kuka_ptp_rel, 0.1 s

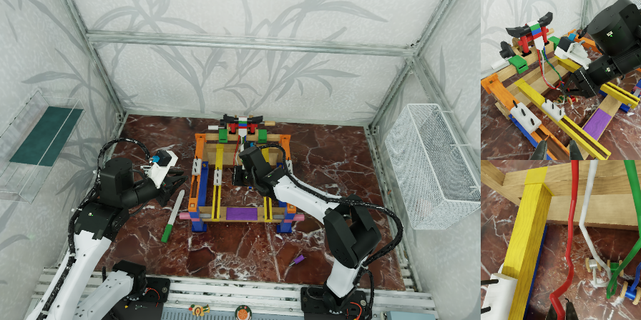R joints 41 102 72 -15 1 34, 365 16 133, 53 46 -71, 24 -88 -40, 5. L joints -11 44 52 -31 31 13, 246 160 297, 65 -66 -37, -71 -70 0, 16. Camera -155 -23 967, 57 3 -82, 6 -100 0

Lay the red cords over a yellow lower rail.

R: PTP_REL {A1 1.49, A2 -0.10, A3 1.89, A4 -2.00, A5 0.93, A6 0.67}
R: GRIP(4.1)
L: GRIP(17.0)
